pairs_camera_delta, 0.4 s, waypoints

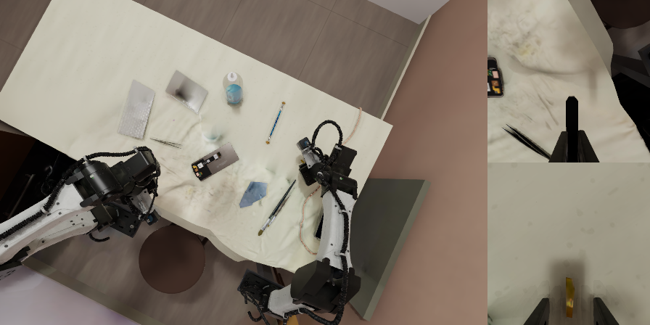R 220 4 839, -17 -25 95, 87 -49 2, 36. L -290 78 731, 5 18 98, -87 49 -4, 9. Camera 865, 0 -5 -100

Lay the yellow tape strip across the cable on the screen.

R: position x=-2 y=+7 z=+22 rotation rx=-2.1 ry=-0.7 rz=+0.5 | L: position x=+1 y=+1 z=+0 rotation rx=-0.6 ry=+0.0 rz=-0.6 grip=-9
